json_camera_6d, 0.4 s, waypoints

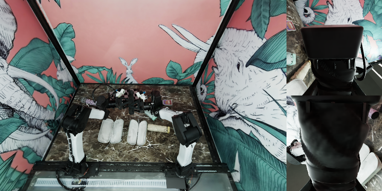R -82 80 826, -100 8 5, 8 41 91, 45. L -90 47 842, 99 -9 -5, -9 -40 -91, 45. Camera 889, 1 -63 -77
{"right": {"position": [-0.082, 0.080, 0.826], "rotation": [-0.053, -0.907, 0.417, 0.082, 0.412, 0.907], "gripper": 0.045}, "left": {"position": [-0.090, 0.047, 0.842], "rotation": [-0.065, -0.910, 0.408, -0.085, -0.403, -0.911], "gripper": 0.045}}

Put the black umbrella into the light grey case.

{"right": {"position": [-0.084, 0.070, 0.810], "rotation": [-0.062, -0.934, 0.351, 0.041, 0.349, 0.936], "gripper": 0.060}, "left": {"position": [-0.089, 0.045, 0.843], "rotation": [-0.063, -0.903, 0.426, -0.078, -0.421, -0.904], "gripper": 0.030}}
